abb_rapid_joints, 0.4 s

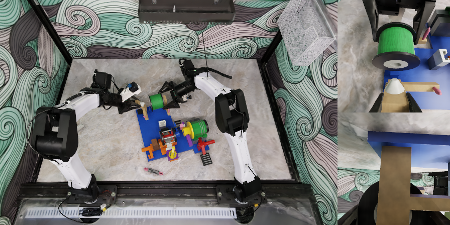R joints 23 142 115 -51 -58 101, 415 22 85, -21 83 -52, -96 -28 -7, 83. L joints -5 105 65 -24 47 54, 383 137 106, 22 -76 -61, -96 -30 2, 30. Camera -90 0 890, 48 -1 -88, 0 -100 1
T_ROB_R: MoveAbsJ [22.6,141.6,114.8,-50.7,-58.2,101.2], vmax, fine, tool0;
T_ROB_R: g_MoveTo 83.5;
T_ROB_L: MoveAbsJ [-5.3,105.5,65.1,-23.6,47.2,54.1], vmax, fine, tool0;
T_ROB_L: g_MoveTo 29.8;

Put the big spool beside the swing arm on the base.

T_ROB_R: MoveAbsJ [22.0,141.6,114.7,-51.1,-57.5,101.5], vmax, fine, tool0;
T_ROB_R: g_MoveTo 42.3;
T_ROB_L: MoveAbsJ [-13.9,108.8,79.4,-42.7,27.8,52.1], vmax, fine, tool0;
T_ROB_L: g_MoveTo 0.5;
